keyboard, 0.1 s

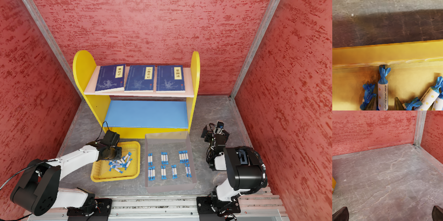R 275 772 494, 20 23 95, 98 5 -22, 93. L -292 853 371, 0 94 33, 100 -1 2, 21. Camera 887, -1 77 63, 100 1 0

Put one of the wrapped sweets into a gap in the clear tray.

L> f2 w1
